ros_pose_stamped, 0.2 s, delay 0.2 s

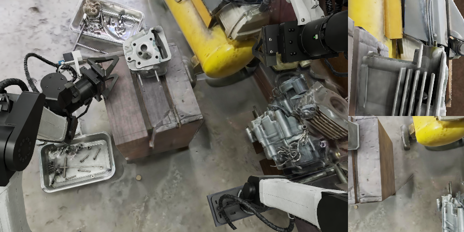R 279 -313 627, 46 1 -89, -1 -100 -2, 94. L 436 6 381, 54 -84 -9, 3 -9 100, 85. Camera 50 20 1025, 31 -21 -93, -26 -96 13
right_pose: {position: {x: 0.2792, y: -0.3129, z: 0.6271}, orientation: {x: -0.971, y: 0.005, z: -0.239, w: 0.009}}
right_gripper: {position: 0.0940}
left_pose: {position: {x: 0.4357, y: 0.0061, z: 0.3813}, orientation: {x: 0.711, y: 0.199, z: 0.196, w: 0.645}}
left_gripper: {position: 0.0852}

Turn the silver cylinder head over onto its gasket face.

right_pose: {position: {x: 0.2791, y: -0.3128, z: 0.6273}, orientation: {x: -0.971, y: 0.005, z: -0.239, w: 0.009}}
left_pose: {position: {x: 0.4396, y: 0.0041, z: 0.4010}, orientation: {x: 0.693, y: 0.182, z: 0.217, w: 0.663}}
left_gripper: {position: 0.0857}
